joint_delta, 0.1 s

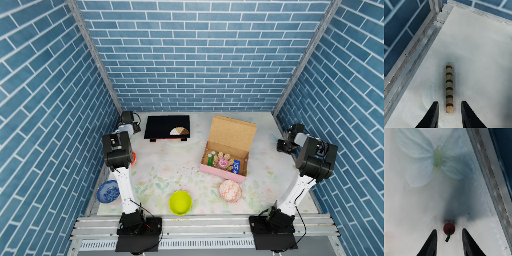R joints -26 117 77 -31 -2 -6, 404 -500 26, 31 -12 -94, -35 -94 0, 32. L joints 14 131 94 -13 -8 -11, 560 460 45, 59 28 -76, 45 -89 1, 29. Camera -135 77 889, 64 -2 -77, -1 -100 1

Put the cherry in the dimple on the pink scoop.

R498509483520492501501 L501537498527504504499
